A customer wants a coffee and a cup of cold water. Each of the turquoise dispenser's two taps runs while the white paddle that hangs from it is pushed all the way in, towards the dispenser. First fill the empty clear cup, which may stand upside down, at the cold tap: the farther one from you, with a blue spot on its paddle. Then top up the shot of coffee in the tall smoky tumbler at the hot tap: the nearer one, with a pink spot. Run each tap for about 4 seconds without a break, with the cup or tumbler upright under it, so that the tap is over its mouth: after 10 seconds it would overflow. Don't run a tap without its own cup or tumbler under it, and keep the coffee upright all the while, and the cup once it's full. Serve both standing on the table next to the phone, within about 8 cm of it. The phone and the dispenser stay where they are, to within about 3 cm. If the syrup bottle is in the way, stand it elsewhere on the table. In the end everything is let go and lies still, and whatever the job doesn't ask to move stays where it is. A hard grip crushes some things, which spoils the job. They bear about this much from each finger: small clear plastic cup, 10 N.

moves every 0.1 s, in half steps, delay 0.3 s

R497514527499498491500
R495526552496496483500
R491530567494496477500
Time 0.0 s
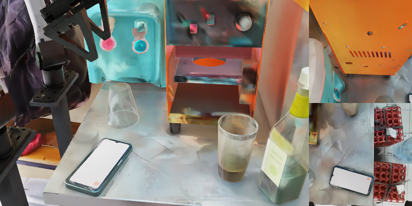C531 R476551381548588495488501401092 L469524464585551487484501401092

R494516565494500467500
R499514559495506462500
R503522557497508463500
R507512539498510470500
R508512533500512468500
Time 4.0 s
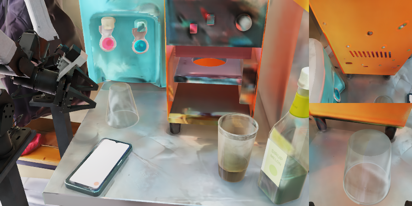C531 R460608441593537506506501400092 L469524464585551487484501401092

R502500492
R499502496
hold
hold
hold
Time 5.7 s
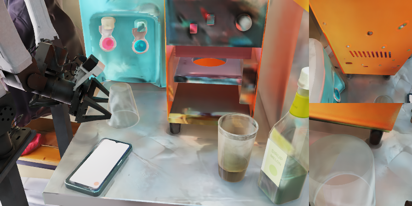C531 R472613435593536496499493400092 L469524464585551487484501401092

R529484531512490496500
R530484533512490496500
R527482535514490495500
R522480536514490495500
R518480536514490495500
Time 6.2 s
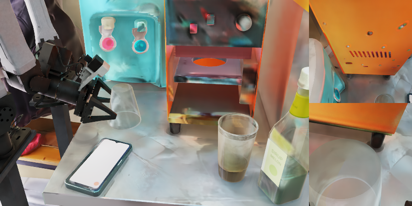C531 R474613435593536497499493400092 L469524464585551487484501401092

R514480534512492496500
R513482533512492496500
R513484530512492496500
R512486528510492498500
R510486525510494498500
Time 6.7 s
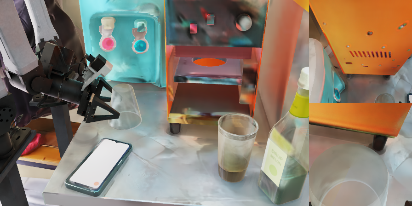C531 R476613436593536498500494400092 L469524464585551487484501401092

R507490517506496498500
R504494509
R501498504
hold
hold
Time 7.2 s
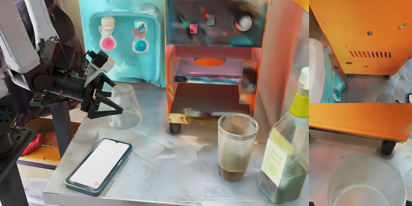C531 R477611439594535502503498400092 L469524464585551487484501401092

hold
R505500497
R510500493
R514500488
R514500488
R508500494
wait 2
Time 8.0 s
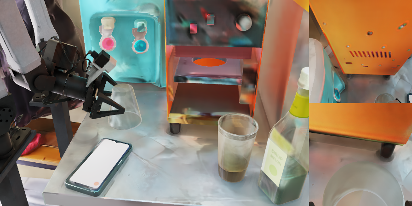C531 R479611438594534502502499400092 L469524464585551487484501401092

hold
R499504498
R499504498
R499504498
R498502497
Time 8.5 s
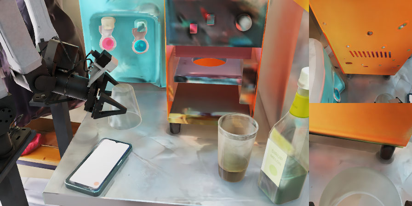C531 R480611438594534503503499400092 L469524464585551487484501401092

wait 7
R499502498500500500495
R499502498500500500495
R499502498500500500495
R499500498500500500495
R500500500500500500495
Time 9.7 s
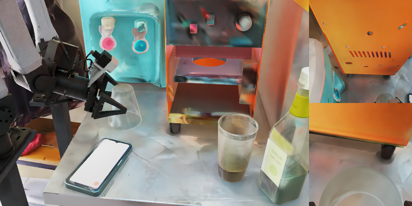C531 R480611438594535503503498400088 L469524464585551487484501401092

R500500500502500499495
R500500500502500499495
R500500500500500500495
R500500500500500500495
R500502500500500500495
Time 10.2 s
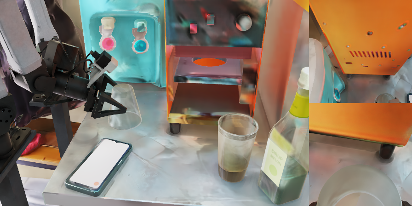C531 R479611438594534503503499400079 L469524464585551487484501401092

R500502500500500500495
R500502500498500501495
R500502500498500501495
R500502500498500501495
R500502500498500501495
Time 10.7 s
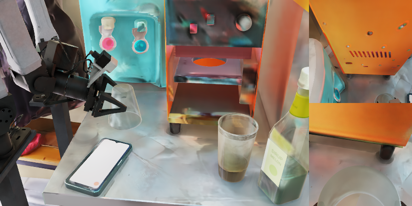C531 R479611438594534503503499400070 L469524464585551487484501401092

R500502500498500501495
R500502500498500501495
R500502500498500501495
R500502500498500501508
hold
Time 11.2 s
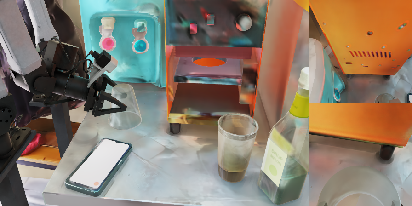C531 R479611438594534503503499400066 L469524464585551487484501401092

hold
hold
R499476498498502504500
R499450498500506507500
R497444495501516516500
R494456492503526525500
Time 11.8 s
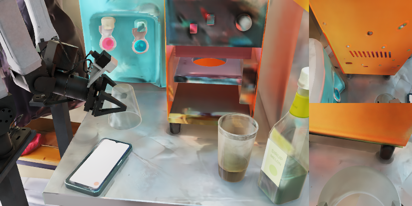C531 R479611438594535503503498400066 L469524464585551487484501401092

R486490480497534538500
R476514468495540545500
R469516466499544544500
R469514466501546543500
R468516464502546542500
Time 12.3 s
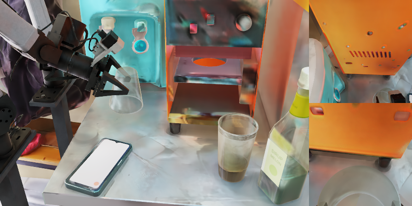C531 R481600439588546494492502400066 L469524464585551487484501401092

R468514464504546541500
R466512468508546540500
R468510468513548540500
R467510470515548539500
R465510471515546539500
